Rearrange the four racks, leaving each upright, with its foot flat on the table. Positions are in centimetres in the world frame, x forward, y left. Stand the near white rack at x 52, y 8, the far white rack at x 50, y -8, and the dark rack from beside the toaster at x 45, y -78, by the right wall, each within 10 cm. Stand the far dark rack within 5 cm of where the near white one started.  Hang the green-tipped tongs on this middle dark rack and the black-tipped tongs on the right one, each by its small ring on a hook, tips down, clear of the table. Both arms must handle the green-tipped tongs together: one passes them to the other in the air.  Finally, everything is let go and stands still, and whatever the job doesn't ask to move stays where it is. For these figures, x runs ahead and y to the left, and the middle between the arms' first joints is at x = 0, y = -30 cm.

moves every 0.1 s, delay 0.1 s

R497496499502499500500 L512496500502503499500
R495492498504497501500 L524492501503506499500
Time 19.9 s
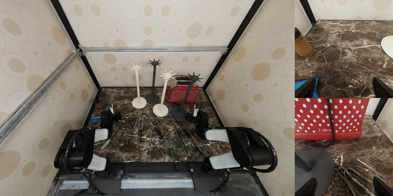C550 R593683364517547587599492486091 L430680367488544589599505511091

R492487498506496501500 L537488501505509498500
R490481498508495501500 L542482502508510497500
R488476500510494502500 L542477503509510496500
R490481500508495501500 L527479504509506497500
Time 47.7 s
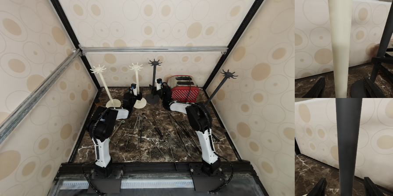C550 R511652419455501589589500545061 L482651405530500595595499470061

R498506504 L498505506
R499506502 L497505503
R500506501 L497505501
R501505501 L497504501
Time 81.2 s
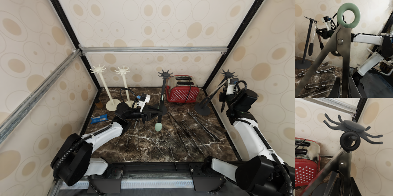C550 R626618371530513594592469475013 L517618326599485496491466406011

R503496508514500493490
R502496508512500494490
R502496507512500494490
R502496507512500493490
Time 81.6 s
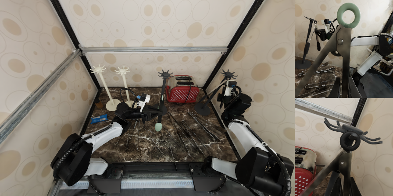C550 R627618373531499595590468471013 L517618326599485496491466406011

R502496506512500493490
R502496506512500494490
R501495503508500495490
R501496501505500496490
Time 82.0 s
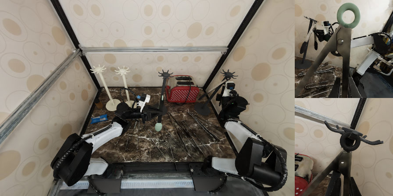C550 R627618376530486594589468467013 L517618326599485496491466406011

R500496499502500497490
R501496500
R502497500
R502498500
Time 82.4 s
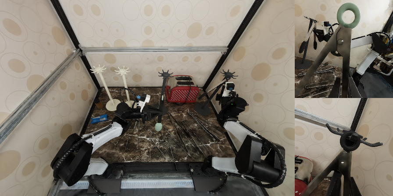C550 R627618376529484594589468467013 L517618326599485496491466406011

R502498500
R501498500
hold
hold
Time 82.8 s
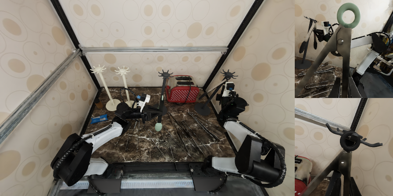C550 R627618376529484594588467467013 L517618326599485496491466406011

hold
hold
R501499500500501500518
R500499500500501500518
R500499500500500500515
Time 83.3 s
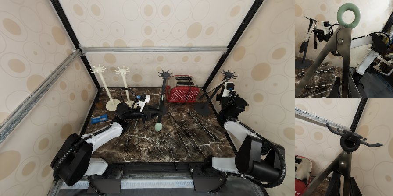C550 R627617376529482594588466467029 L517618326599485496491466406011

hold
R501502501
R500502501
R500502501
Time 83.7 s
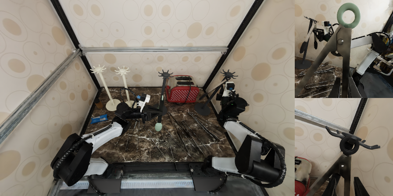C550 R627617376529482594588466466029 L517618326599485496491466406011

R500503501
R500503501
R500502500
R498501495
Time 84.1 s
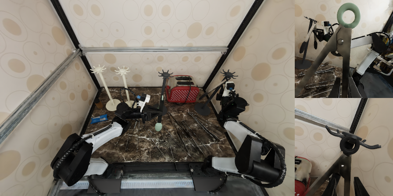C550 R627617376529483594588466467029 L517618326599485496491466406011

R496501489
R491499475
R486501462
R488504468
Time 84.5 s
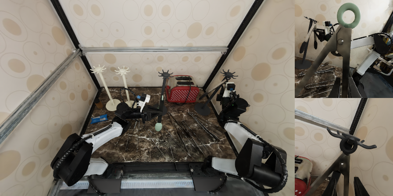C550 R625616370529482594588466467029 L517618326599485496491466406011

R483506471499497501500
R478511473498494501500
R472515470496491501500
R463511475497484501500
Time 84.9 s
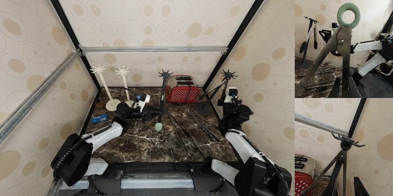C550 R621614361528480594588466467029 L517618326599485496491466406011

R456509483497478501500
R464515493496481502500
R461519495495479503500
R456518494495476503500
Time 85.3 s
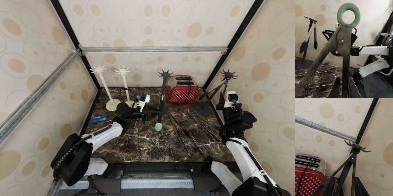C550 R611613355511479597592465482029 L517618326599485496491466406011

R448514491496472502500
R445510488497470502500
R443511488497469502500
R444514488496469502500
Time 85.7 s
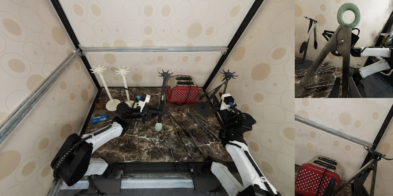C550 R596612353486479597593464505029 L517618326599485496491466406011

R444514487495469502500
R445512486496469501500
R445510484496469501500
R446509484497469501500
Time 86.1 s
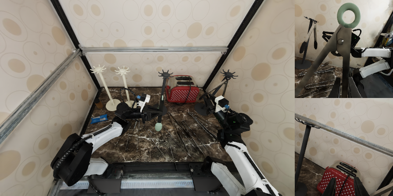C550 R580613350459481589587464533029 L517618326599485496491466406011

R447507484497470501500
R448506484498470501500
R448503482498471501500
R449499482500471501500
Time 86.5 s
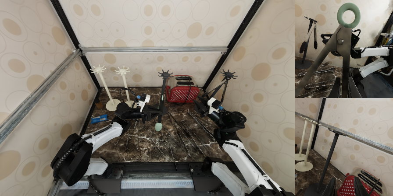C550 R564616346434483574574466558029 L517618326599485496491466406011

R450496481500471501500
R452494482501472501500
R453495481501472500500
R454495481501473500500
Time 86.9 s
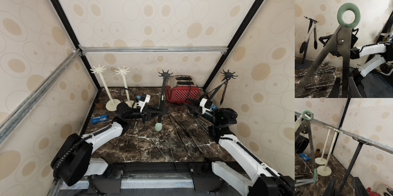C550 R548615342416483552554466577029 L517618326599485496491466406011

R468496485501480500500
R472497487500483501500
R475498489500485501500
R474499491499486500500
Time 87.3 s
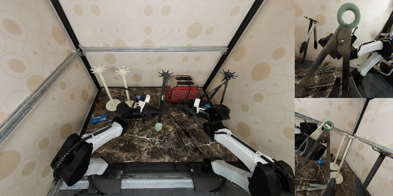C550 R539614340408483537540465585029 L517618326599485496491466406011

R476500492498487500500
R483500493498490500500
R486501495498492500500
R488502496497493500500
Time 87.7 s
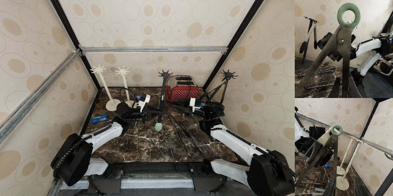C550 R532613338405483525530465589029 L517618326599485496491466406011

R488502497497494500500
R489503498497494500500
R489503498497495500500
R489503498497495500500
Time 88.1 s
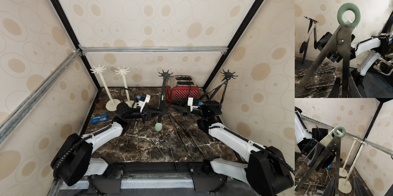C550 R529613338404483521526465590030 L517618326599485496491466406011

R491503498497496500500
R494503498497497500500
R496503499497497500500
R497503498497498500500
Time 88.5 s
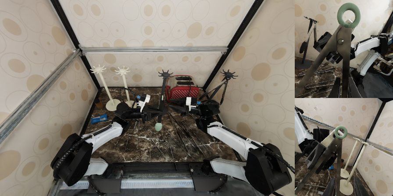C550 R528613338403483519524465591030 L517618326599485496491466406011

R497503498497498500500
R497503498497498500500
R498503499
R499503499
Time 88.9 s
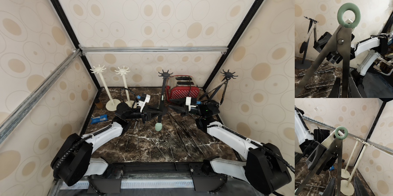C550 R527613338403483518523467591030 L517618326599485496491466406011

R499503500
hold
hold
hold
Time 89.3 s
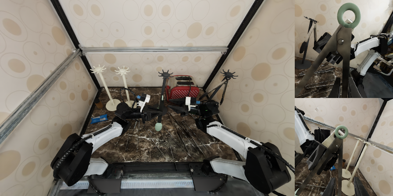C550 R527614338403483518523468592030 L517618326599485496491466406011

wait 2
R496501500500499500507
R491501500500498499507
R484501500499496499500
R480498501500496500500
R485497502
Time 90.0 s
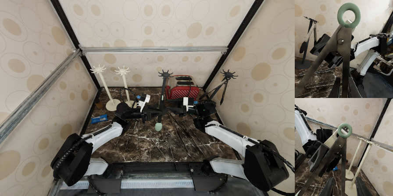C550 R522615337402484513517469594036 L517618326599485496491466406011

R486497504501498500500
R488496506501499500500
R489494506
R490496505501500500500
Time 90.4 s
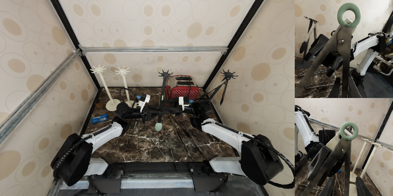C550 R518615337402485508513470595036 L517618326599485496491466406011

R492497505501500500500
R491497506
R492497506501500500500
R492497506
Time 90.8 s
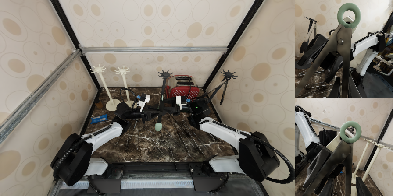C550 R515615337401485506510470595036 L517618326599485496491466406011

R492497506501500500500
R493497505
R496497505
R499497504
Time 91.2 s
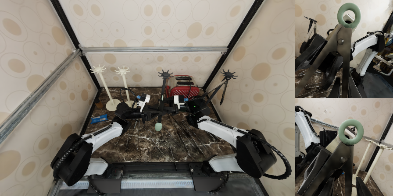C550 R513615337401485504508471595036 L517618326599485496491466406011

R500497505
R500497505
R500497505
R500498504
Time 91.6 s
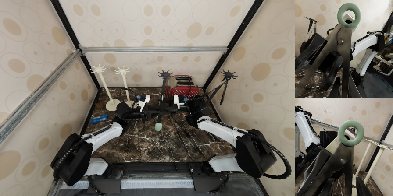C550 R512614337401485504508470595036 L517618326599485496491466406011

R500499504
R500500503
R500500502
hold
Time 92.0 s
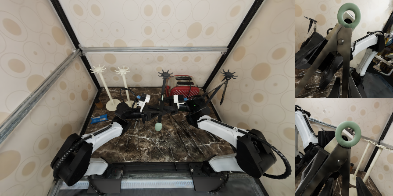C550 R512614338401485505510470595036 L517618326599485496491466406011

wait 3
R506499499501502501500
R512499499501503501500
R517500497501505501500
R521500495501505501500
R521497493502505501500
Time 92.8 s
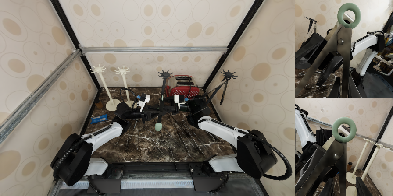C550 R515615339401485508513470595036 L517618326599485496491466406011

R517496493502504501500
R513498494502503501500
R512501495
R512502495501503500500
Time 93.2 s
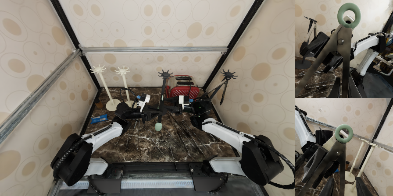C550 R519614338402484513517469593036 L517618326599485496491466406011

R513501494501503500500
R513499492
R509500494
R506502495
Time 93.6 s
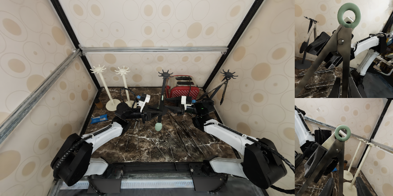C550 R523613338403484516520468592036 L517618326599485496491466406011

R503503494
R503503494
R503503494
R503503494
R503502495
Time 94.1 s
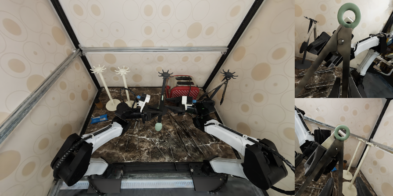C550 R523614338403484516520468592036 L517618326599485496491466406011

R502501496
R501501497
R500501498
hold
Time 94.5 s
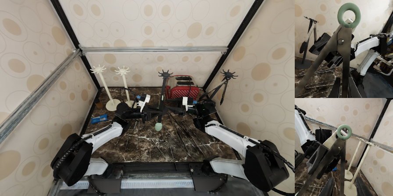C550 R523614337402484515520468593036 L517618326599485496491466406011

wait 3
R496499500500499500500
R492498501499497500500
R486498502499495500500
R483498504499494500500
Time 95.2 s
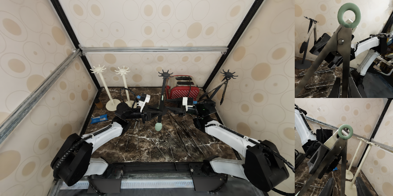C550 R523614337402485514519468593036 L517618326599485496491466406011

R483498503500495500500
R485497502500496501500
R487496502501496501500
R487495503501497501500
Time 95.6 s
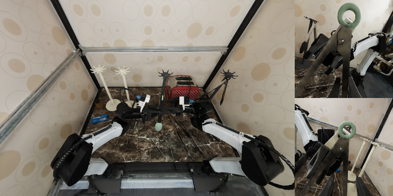C550 R519615337402485510515469594036 L517618326599485496491466406011

R488495504500497500500
R488495502500497500500
R487497503500497500500
R489500504
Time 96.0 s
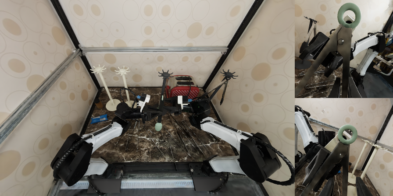C550 R516613337402484507512468594036 L517618326599485496491466406011

R491501504
R494499503
R494498503
R494498503
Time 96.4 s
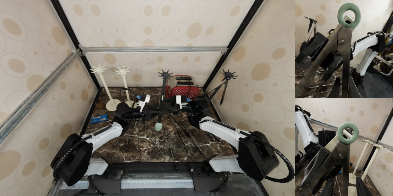C550 R516614338401485507511469594036 L517618326599485496491466406011

R494498503
R496499502
R498501502
R499502502
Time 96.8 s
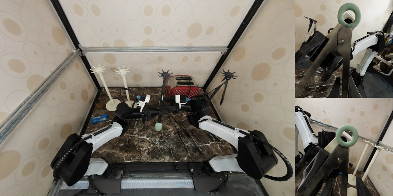C550 R514614338401485506510469594036 L517618326599485496491466406011

hold
hold
hold
hold
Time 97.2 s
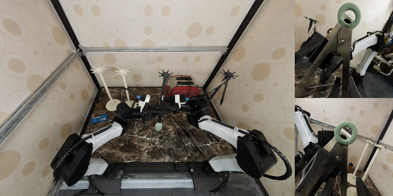C550 R514614338401485506510469595036 L517618326599485496491466406011

hold
R500500498500500500464
R500501495500500500464
R500500496500501501486
R501500497500501501488 L500501498
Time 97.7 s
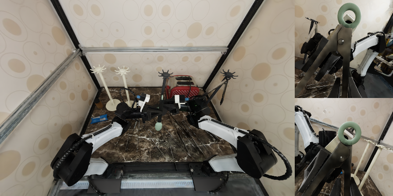C550 R514614338401485505509470595014 L517618326599484497492466406011

R501500497501501501488 L500501498
R501500497501501501488 L500501498
R501500497 L500501498
R501500497
R501500497
R501500498
R501499498
hold
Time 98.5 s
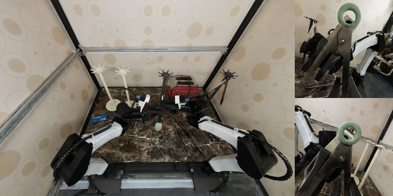C550 R514614337401484506510469595013 L517618326599485496491466407011

hold
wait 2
L500500500500499500516
L500500500500499500516
L500500500500499500513
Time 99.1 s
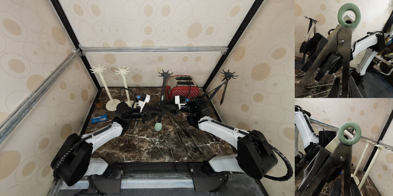C550 R514615337401484506510469595013 L517618325599484496491466406026

L500502502
L500504503
L500504503
L500504502
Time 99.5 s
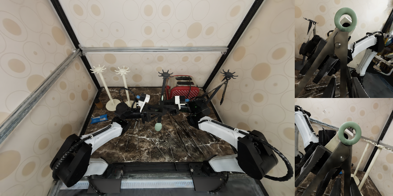C550 R514614337401484506510469595013 L517617325599484496491467406026

L501504502
L500504501
L500504501
R504500500 L494503501
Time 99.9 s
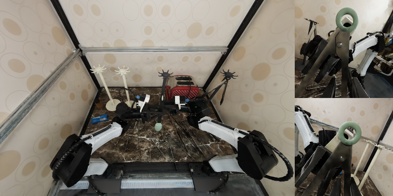C550 R514614337401484506510469595013 L517617325599484497492467406026

R507499499 L487502502
R515499500499503498490 L475501503500499501500
R524499502497506497490 L464498503502498502500
R524499507495512494490 L462495503506494505500
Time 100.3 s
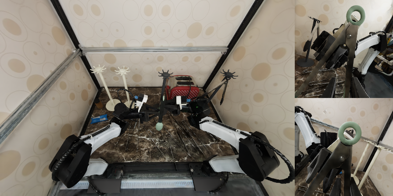C550 R516613336401485507511469594013 L513619327599486500495465406026

R520501511492516491490 L465495502509490508500
R515505517489520489490 L471500503509488512500
R515507523488524488490 L474507507508485514500
R517507528488526488490 L476511513507483515500
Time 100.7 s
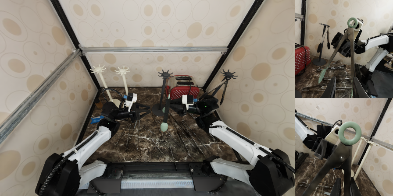C550 R523610336403492522523472593013 L500616329599492513511477403026

R518507528488527487490 L476509516508482515500
R519507527488527487490 L475505517509481514500
R520506526489527487490 L474503516510481514500
R520504523490527487490 L477502513509483512500
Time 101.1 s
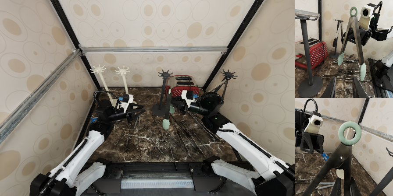C550 R529610343411505546543477587013 L492619333595503532532488406026

R520503521490526486490 L480499511508486511500
R520502520490526487490 L488497508506491507500
R522501519491526487490 L493495505504495504500
R523501519491526487490 L497493503503498502500
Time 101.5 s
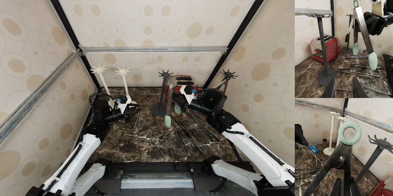C550 R534609347426520564560478577013 L488621336589510544544496410026

R523500519491526487490 L498491501
R522500524492526487490 L499489501503500500500
R520504530492526487490 L499488501503500499500
R515509532494521491490 L499489500503500499500
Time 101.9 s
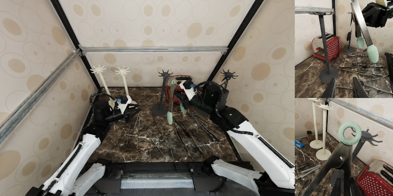C550 R539607351443531576572475565013 L487621336589511545545497411026

R509510530496515495490 L499493500
R505506526499510498490 L500495499
R501499522501506500490 L500497499
R499493519502505501490 L501498499
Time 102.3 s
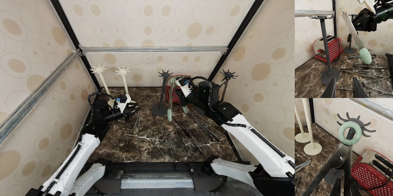C550 R541612358457540581578472556013 L487619336589510545546498411026

R497489517504503502490
R497488517505502503490
R496489517505502503490
R496489519505502503490
